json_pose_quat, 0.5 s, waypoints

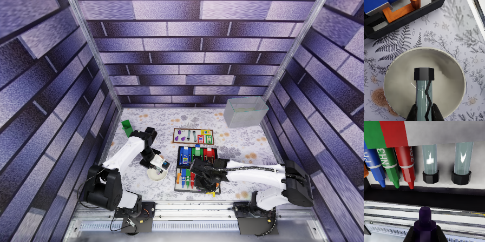R 83 -26 84, -5 25 -97, -17 -96 -24, 21. L 187 210 110, -14 -22 -97, -87 50 1, 17. Camera -143 68 886, 65 0 -76, 0 -100 0
{"right": {"position": [0.083, -0.026, 0.084], "rotation": [0.122, -0.989, 0.080, 0.035], "gripper": 0.021}, "left": {"position": [0.187, 0.210, 0.110], "rotation": [0.116, 0.496, -0.859, 0.059], "gripper": 0.017}}

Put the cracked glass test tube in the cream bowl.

{"right": {"position": [0.085, -0.026, 0.081], "rotation": [0.119, -0.989, 0.081, 0.029], "gripper": 0.009}, "left": {"position": [0.187, 0.210, 0.104], "rotation": [0.116, 0.495, -0.859, 0.060], "gripper": 0.002}}
